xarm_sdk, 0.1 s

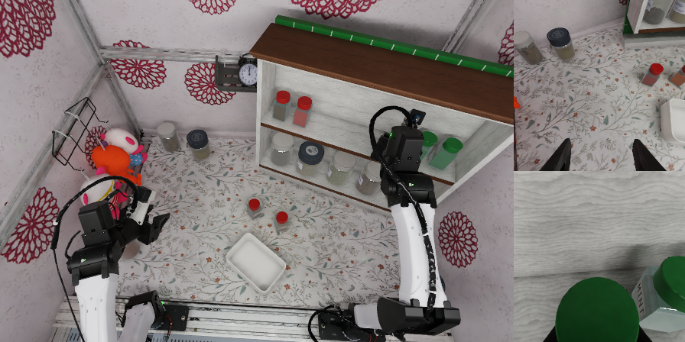R 414 -368 417, 83 -39 -39, -43 -91 0, 42. L 237 285 268, 75 -35 -56, -43 -91 -1, 57. Camera -91 -3 982, 57 2 -82, 5 -100 1
right.set_servo_cartesian([414.0, -368.2, 416.6, -179.9, -67.2, -25.3])
right.set_gripper_position(385)
left.set_servo_cartesian([237.3, 285.1, 268.1, -178.9, -56.0, -26.1])
left.set_gripper_position(518)

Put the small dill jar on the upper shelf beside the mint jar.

right.set_servo_cartesian([424.6, -372.4, 415.5, -179.4, -67.7, -25.3])
right.set_gripper_position(254)
left.set_servo_cartesian([237.2, 285.4, 268.1, -179.0, -55.9, -26.0])
left.set_gripper_position(529)
